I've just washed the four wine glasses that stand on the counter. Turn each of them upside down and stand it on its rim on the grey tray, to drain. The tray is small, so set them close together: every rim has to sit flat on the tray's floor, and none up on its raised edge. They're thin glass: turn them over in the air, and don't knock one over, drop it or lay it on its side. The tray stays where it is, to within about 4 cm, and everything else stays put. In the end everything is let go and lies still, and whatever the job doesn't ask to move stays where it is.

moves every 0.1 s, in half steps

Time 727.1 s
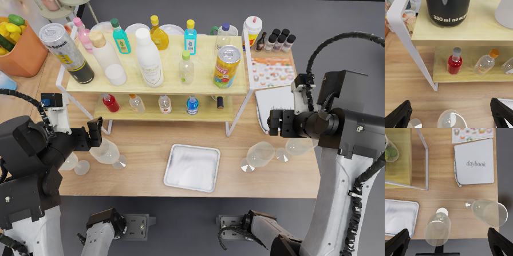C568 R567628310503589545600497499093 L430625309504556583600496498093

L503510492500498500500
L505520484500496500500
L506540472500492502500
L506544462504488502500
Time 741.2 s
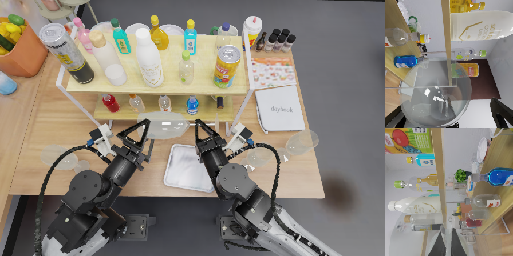C568 R507624307461504592502600496008 L472621300549502587505400500093

R500500502505500478493 L428546505468480554500
R496510502506498468493 L426546503466482556500
R492526501505496456493 L420552499466482558500
R486534501506494446493 L416562493464482560500
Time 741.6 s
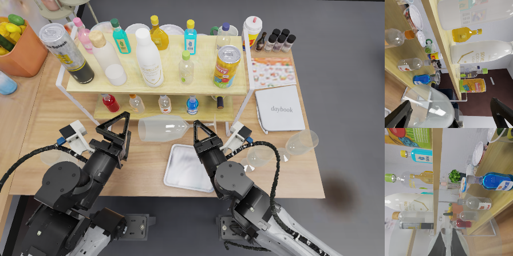C568 R506628307461511591518598496008 L459615300533515593523403507093

R484524499509490449493 L421592487460486564500
R484512497513488451493 L425608485456488565500
R484506497515488453493 L425612483458488565500
R482504497515486455493 L425608481460490564500
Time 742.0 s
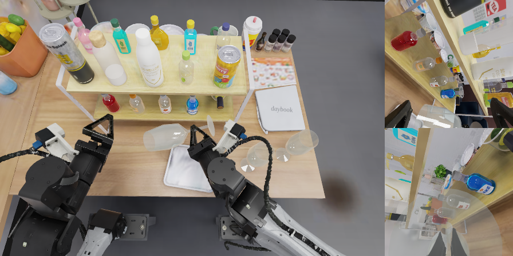C568 R504635307460522589546589499008 L446619299514530594546414521093

R482504499515486455493 L425608477460492562500
R480500499515484457493 L422604473460492558500
R484488499514488471493 L450592475463498544500
R484482499516486473493 L452594471461498540500
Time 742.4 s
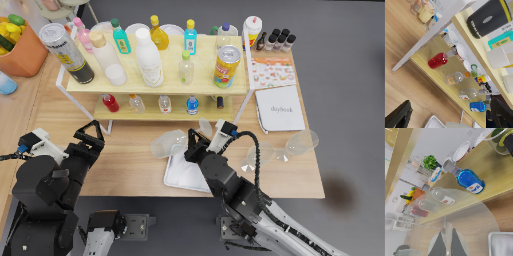C568 R503642307461531586567574504008 L435624297496539592562429533093

R484480499518486471493 L448600467457498539500
R484476499518488477493 L452594469460496533500
R484478501520488473493 L446598466458496535500
R484480501520488469493 L444598464457496537500
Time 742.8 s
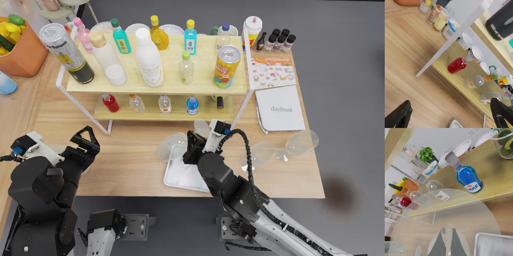C568 R502644307461535585578561511008 L427628295482545588571444543093

R486474501520490477493 L452592467460496529500
R486476501520490473493 L450590467460496531500
R488474503524488470493 L446586466460498533500
R488478505526488464493 L436590464459494537500
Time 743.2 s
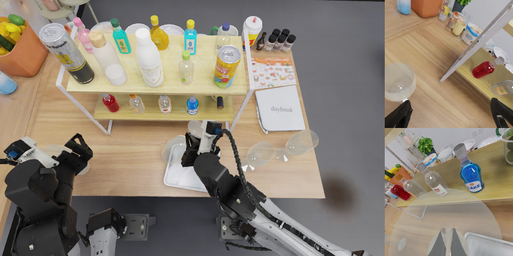C568 R500647306461538584587545520008 L417634291467549581576463554093

R490480505527488460493 L438582464461496538500
R490486505529488458493 L450574471466500534500
R490492505529488456493 L452566473468500532500
R492500505529490458493 L459566479468500526500
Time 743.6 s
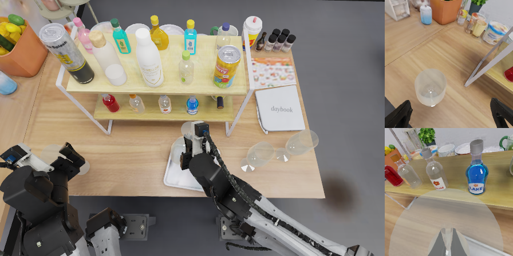C568 R498650306463541583593521531008 L408638287453549573577483561093

R494508506529490462493 L465566482470502522500
R498512506524494473493 L475566486475502514500
R500514506519498485493 L483564489478502507500
R497506508516500493493 L490558493480502503500
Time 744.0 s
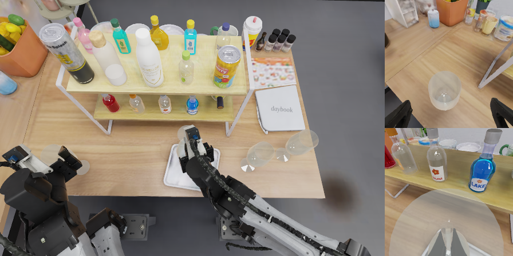C568 R498656306465543583593503537008 L404641286447548570578495562093

R495498508516502499493 L494558494482502499500
R493492508516502503493 L494560494482500497500
R496490506514502507493 L496562494482500495500
R498492506514504507493 L498562494484500493500
